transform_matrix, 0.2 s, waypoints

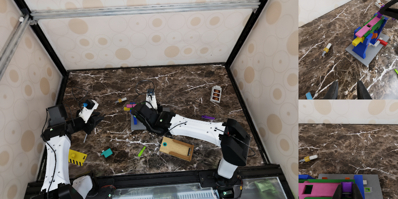R 336 9 190, 87 -2 -50, -1 -100 1, 11. L 278 252 200, 57 -64 -52, -74 -67 1, 28. Camera -113 46 927, 54 -4 -84, -7 -100 0
right matrix: 0.495 -0.013 0.869 0.336 -0.001 -1.000 -0.015 0.009 0.869 0.007 -0.495 0.190; gripper: 0.011
left matrix: 0.351 -0.744 0.569 0.278 -0.380 -0.669 -0.639 0.252 0.856 0.008 -0.517 0.200; gripper: 0.028

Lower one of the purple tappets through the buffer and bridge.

right matrix: 0.501 -0.019 0.866 0.336 0.010 -1.000 -0.027 0.008 0.866 0.022 -0.500 0.178; gripper: 0.000
left matrix: 0.345 -0.746 0.570 0.278 -0.387 -0.666 -0.638 0.252 0.855 -0.001 -0.518 0.201
